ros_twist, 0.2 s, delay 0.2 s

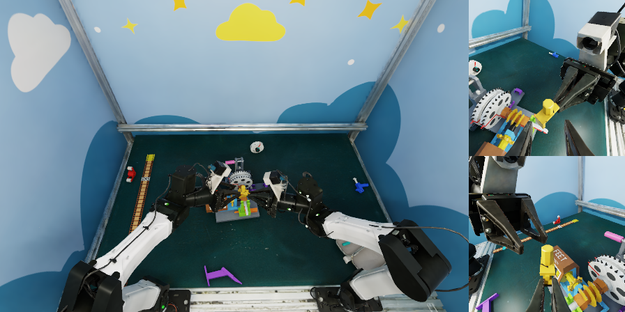R 281 0 209, 30 94 -14, 92 -32 -21, 9. L 283 61 237, 35 -88 -33, -87 -44 24, 34. Camera -112 78 906, 63 -3 -78, -2 -100 2

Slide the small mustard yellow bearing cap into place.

right_twist: {linear: {x: 0.000, y: 0.000, z: 0.000}, angular: {x: 0.00, y: 0.00, z: 0.00}}
right_gripper: {position: 0.000}
left_twist: {linear: {x: 0.009, y: -0.026, z: -0.007}, angular: {x: -0.01, y: 0.01, z: 0.02}}
left_gripper: {position: 0.034}
